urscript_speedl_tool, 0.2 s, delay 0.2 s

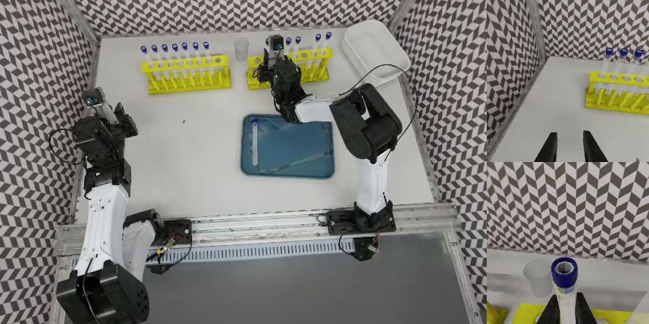R 80 696 584, -23 14 96, 97 0 23, 15. L -345 638 350, -23 34 91, 97 0 24, 25. Camera 836, 0 95 30, 100 0 0

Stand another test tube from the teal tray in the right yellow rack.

speedl(in_tool([0.002, 0.001, -0.001, 0.00, 0.00, 0.00]), a=5) # right
rq_move(255) # right
speedl(in_tool([0.000, 0.000, 0.000, 0.00, 0.00, 0.00]), a=5) # left
rq_move(186) # left
